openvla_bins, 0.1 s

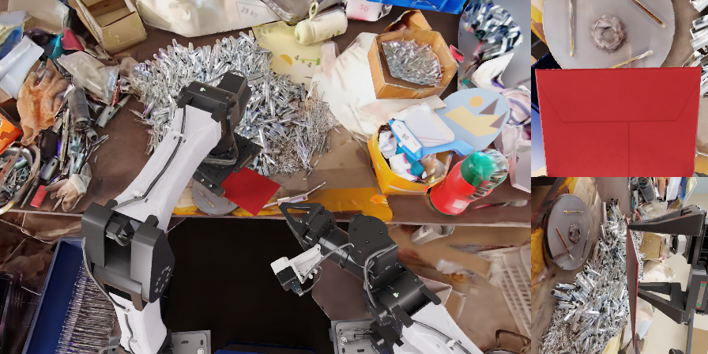R 46 75 695, -73 -41 56, -28 -57 -78, 54. L -71 1 762, 9 46 88, 63 -71 31, 83. Camera 841, 0 -39 -92

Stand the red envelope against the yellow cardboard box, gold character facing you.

119 124 135 125 130 127 127 128 128 128 128 128 128 221
